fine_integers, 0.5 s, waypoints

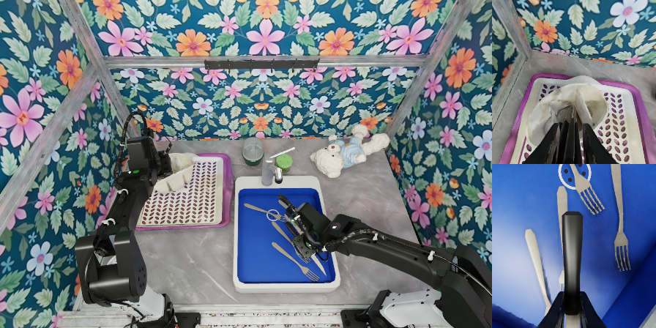R 219 -111 81, 33 14 -94, 55 -84 7, 15. L 471 360 211, 81 6 -58, 12 -99 7, 24. Camera -109 70 892, 63 0 -78, -1 -100 -1
21928,-11080,8077,-29219,-8893,-5543,1517,47145,36030,21067,27783,2133,14431,2434

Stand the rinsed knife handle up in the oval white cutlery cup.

23307,-6570,11854,-25673,-13126,-11065,0,46564,35924,21819,27783,2135,14432,2480
